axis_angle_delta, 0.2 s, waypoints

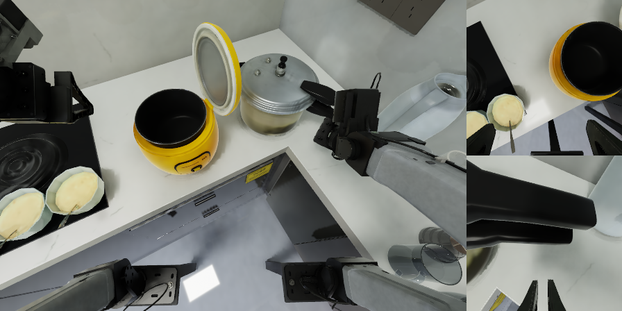R 353 -293 120, 59 -37 -72, -52 -85 1, 12. L 275 279 320, 47 1 -88, 2 -100 -1, 92. Camera 61 1 562, 46 -2 -89, -2 -100 1

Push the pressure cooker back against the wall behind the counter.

right position: 0.1 0.1 0.2; rotation: -0.01 -0.97 0.25 0.3; gripper: 1.2
left position: 0.0 0.0 0.0
